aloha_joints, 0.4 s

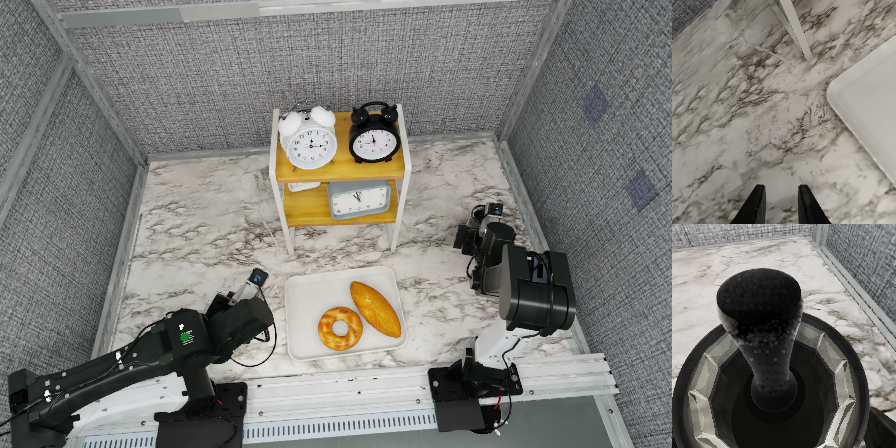R joints -15 93 21 45 0 1, 367 -402 67, 85 -23 -47, -26 -96 0, 91. L joints -67 45 41 -59 -40 -21, 167 186 176, 73 -6 -68, -42 -82 -38, 21. Camera -182 -6 997, 54 -2 -84, -6 -100 -2
[-1.166, 0.794, 0.707, -1.027, -0.701, -0.371, 0.23, -0.261, 1.630, 0.363, 0.778, 0.001, 0.009, 0.99]

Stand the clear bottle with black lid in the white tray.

[-1.166, 0.794, 0.707, -1.027, -0.701, -0.371, 0.23, -0.256, 1.654, 0.393, 0.799, 0.000, 0.015, 1.00]
